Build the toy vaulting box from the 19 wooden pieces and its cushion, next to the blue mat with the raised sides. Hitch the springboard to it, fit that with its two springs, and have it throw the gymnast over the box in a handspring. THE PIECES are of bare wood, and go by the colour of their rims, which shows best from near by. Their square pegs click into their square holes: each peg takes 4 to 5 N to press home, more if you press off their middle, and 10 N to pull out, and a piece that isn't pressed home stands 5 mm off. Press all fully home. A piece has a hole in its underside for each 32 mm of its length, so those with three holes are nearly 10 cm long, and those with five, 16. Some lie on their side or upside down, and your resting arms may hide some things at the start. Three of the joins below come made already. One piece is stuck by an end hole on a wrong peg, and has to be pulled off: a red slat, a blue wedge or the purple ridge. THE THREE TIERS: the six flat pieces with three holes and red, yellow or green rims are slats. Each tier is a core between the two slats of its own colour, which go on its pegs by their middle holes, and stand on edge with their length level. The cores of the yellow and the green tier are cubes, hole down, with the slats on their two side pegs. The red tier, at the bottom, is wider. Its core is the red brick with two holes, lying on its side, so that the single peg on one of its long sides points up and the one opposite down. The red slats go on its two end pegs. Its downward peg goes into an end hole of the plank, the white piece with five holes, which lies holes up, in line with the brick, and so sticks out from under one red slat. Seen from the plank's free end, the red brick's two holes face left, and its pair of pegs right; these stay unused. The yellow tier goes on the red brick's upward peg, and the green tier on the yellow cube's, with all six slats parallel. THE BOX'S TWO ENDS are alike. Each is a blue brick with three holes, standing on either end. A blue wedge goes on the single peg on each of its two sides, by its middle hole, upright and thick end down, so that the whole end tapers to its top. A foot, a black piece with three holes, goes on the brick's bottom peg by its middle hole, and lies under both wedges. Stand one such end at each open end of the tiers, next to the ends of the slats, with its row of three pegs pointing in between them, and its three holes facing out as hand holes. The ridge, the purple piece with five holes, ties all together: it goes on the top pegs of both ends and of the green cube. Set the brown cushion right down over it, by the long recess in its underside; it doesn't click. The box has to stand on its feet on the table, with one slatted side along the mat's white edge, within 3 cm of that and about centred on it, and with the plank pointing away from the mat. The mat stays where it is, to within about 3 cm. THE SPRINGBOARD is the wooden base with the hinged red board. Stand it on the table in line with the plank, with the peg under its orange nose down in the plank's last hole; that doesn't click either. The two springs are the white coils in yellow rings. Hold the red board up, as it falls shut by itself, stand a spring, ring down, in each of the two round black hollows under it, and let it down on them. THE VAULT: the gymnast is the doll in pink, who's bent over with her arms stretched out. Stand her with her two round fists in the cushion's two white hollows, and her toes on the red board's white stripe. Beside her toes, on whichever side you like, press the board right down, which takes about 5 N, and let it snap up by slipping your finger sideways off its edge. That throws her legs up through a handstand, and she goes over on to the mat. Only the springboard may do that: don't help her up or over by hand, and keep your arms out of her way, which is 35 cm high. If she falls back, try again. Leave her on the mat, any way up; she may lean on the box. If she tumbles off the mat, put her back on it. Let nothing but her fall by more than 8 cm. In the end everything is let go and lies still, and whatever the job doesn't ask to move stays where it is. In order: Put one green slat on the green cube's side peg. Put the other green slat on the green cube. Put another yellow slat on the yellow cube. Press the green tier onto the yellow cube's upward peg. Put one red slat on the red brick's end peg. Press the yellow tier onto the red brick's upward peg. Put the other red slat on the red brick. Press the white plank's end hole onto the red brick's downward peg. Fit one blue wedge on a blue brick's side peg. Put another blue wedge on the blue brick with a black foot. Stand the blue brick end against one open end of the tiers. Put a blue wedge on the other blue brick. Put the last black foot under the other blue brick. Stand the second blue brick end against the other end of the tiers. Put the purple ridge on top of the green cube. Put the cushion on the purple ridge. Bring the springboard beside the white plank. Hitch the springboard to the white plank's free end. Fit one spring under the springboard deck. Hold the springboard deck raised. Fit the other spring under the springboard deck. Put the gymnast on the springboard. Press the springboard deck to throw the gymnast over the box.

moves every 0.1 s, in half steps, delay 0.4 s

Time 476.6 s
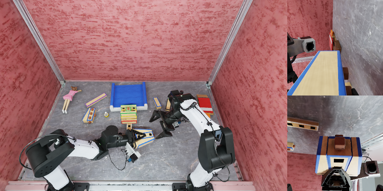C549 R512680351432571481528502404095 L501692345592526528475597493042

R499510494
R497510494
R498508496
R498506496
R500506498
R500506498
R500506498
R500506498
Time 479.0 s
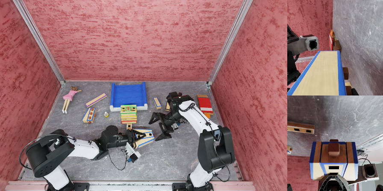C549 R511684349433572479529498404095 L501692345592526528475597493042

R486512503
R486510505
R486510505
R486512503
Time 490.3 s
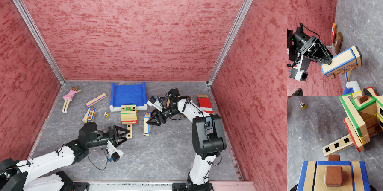C549 R507689368417555497522538590073 L480679342591528531475596486067

R481512558537480507490
R476508568531484505490
R479496554527488506490
R479492542518490504490
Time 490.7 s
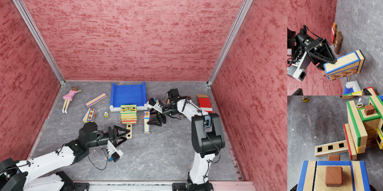C549 R507692371415553498508516598073 L480679342591528531475596486067

R481492534510494503490
R481496532506496503490
R482500522
R481500516
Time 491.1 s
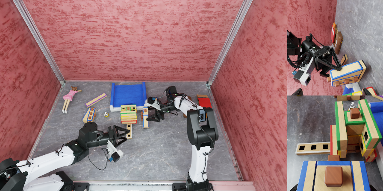C549 R505695380414552500502504600073 L480679342591528531475596486067

R483496515
R483494515
R483494517
R483496517
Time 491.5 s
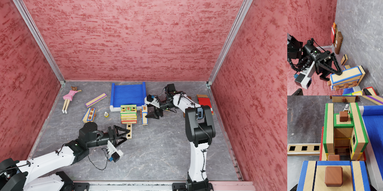C549 R504696385414551500501502600073 L480679342591528531475596486067

R485498511
R486496503
R488494499
R488492499
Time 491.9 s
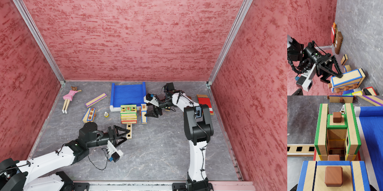C549 R503696388414551501501500600073 L480679342591528531475596486068

R490492499
R490492499
R492494499
R492496499
R494496499
R494496499
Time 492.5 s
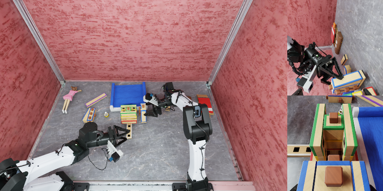C549 R502696388414551501500500600073 L480679342591528531475596486068

R494496499
R494496499
R494496499
R494496501
R496496500
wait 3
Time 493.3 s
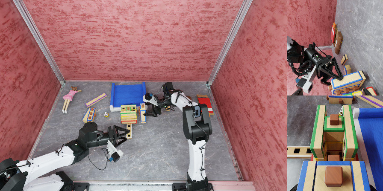C549 R502696388414551500500500600073 L480679342591528531475596486068

R498504500500498500490
R496508500
R490516499502500502490
R486520497
R484524497
R486526495502502502490
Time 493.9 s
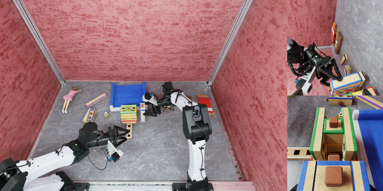C549 R501695389414550500500501600073 L480679342591528531475596486068

R490522499
R492520499
R490514501
R492514499
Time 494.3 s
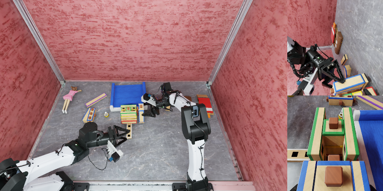C549 R498697388413549500500500600073 L480679342591528531475596486068

R494514497
R496516496
R498516496
R500518496
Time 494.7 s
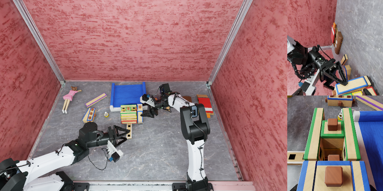C549 R497698389413549501501499600073 L480679342591528531475596486068

R500518496
R500518496
R500518496
R500518496
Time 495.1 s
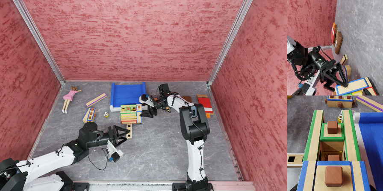C549 R496698389412548501501499600073 L480679342591528531475596486068

R500518496
R500518496
R500514496
R500510498
R500506500
R500504500
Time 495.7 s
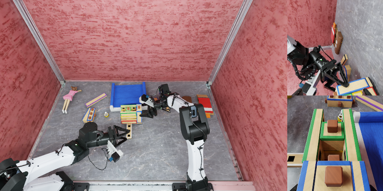C549 R496699388412548501501499600073 L480679342591528531475596486068

R500504500
R500504500
R500504500
R500504500
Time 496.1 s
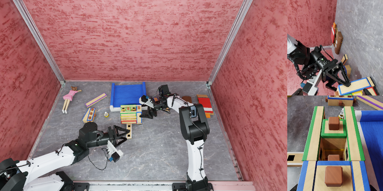C549 R495700388413548501501499600073 L480679342591528531475596486068

R500504500
R500504500
R502504502
R502504502
hold
hold
hold
R502504502
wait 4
R502500502500500500523
R502500502500500500523
R502500502500500500521
hold
hold
hold
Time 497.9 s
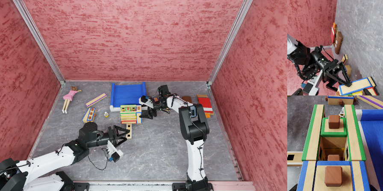C549 R495700388413549501501499600094 L480679342591528531475596486068

R508492501 L497502508496498502528
R512484503 L493504517494494504528
R522472502 L487508533489488509515
R526458502 L480508550485482513500
R540440503 L470510569479474518500
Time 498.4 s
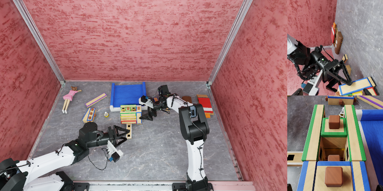C549 R495700388413549501501499600094 L480679342591528531475596486081

R550426500 L460518576474470522500
R559424505495510490500 L450528575468466527500
R561426505489516483500 L442534569464466529500
R553446508484524473500 L435536562460466529500
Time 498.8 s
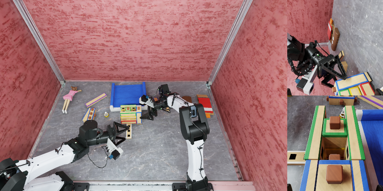C549 R498699388413550500500501600094 L478679347587533535472594480095

R545468510481532467500 L431536556458464530500
R539492513477538464500 L428536548458464528500
R538504519477542464500 L428534544458466528500
R536504527481546464500 L423532543456466528500
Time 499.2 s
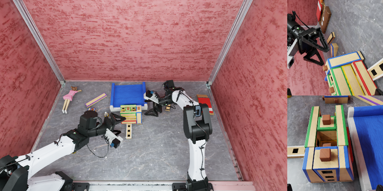C549 R505692391416554503506505600094 L470680359576548544467587463095

R535502531485550465500 L423528541456466526500
R533500535489552467500 L423524537456464526500
R533496539493552468500 L423524533454464526500
R538492543495554470462 L420524531452466526500
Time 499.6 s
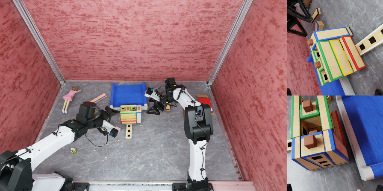C549 R509695393427568508525515596094 L460683369561564547464575445095

R540488545498556472462 L418524531452466526500
R540482549502558474480 L416526527452466526500
R540478551506560475500 L418526525450466526500
R539474553508560479500 L418528523450466526500
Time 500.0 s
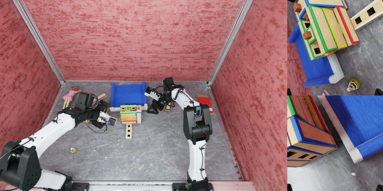C549 R512700397441579515548519586077 L450683378545577545467561428095

R541470553510560479500 L418530523450466526500
R543466553515562483500 L415534515448468527500
R543464555517562483500 L412538509446468527500
R541464553519560486500 L414542499448470527500
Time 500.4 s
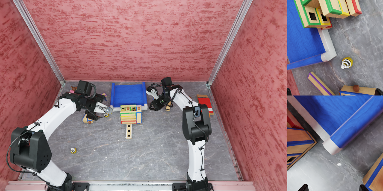C549 R516703401456587524570516570057 L439684388529588536474544414095

R538466547519554488500 L421546487450472524500
R536466543519548490500 L432544476454478522500
R529466532517534492500 L451532470463484515500
R524474526515528493500 L461530469469488513500
